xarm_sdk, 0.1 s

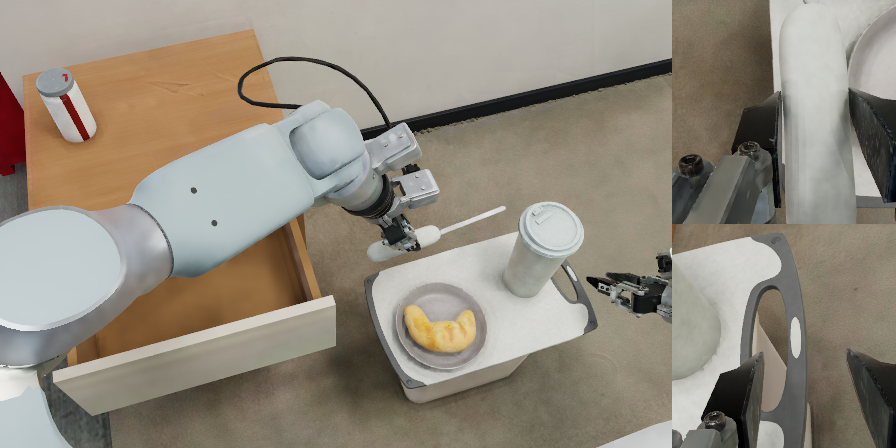R 383 -472 256, 75 16 -64, -2 -97 -26, 40. L 510 -196 333, -2 -46 -89, -100 3 0, 30. Camera 92 77 1134, 51 -18 -84, -34 -94 0
right.set_servo_cartesian([382.6, -472.3, 256.4, -158.4, -46.1, -16.9])
right.set_gripper_position(334)
left.set_servo_cartesian([510.0, -195.9, 332.7, 179.7, -27.6, -91.7])
left.set_gripper_position(248)

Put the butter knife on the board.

right.set_servo_cartesian([382.7, -472.3, 256.4, -158.5, -46.0, -16.9])
right.set_gripper_position(328)
left.set_servo_cartesian([511.8, -198.8, 325.3, 180.1, -27.5, -91.8])
left.set_gripper_position(142)
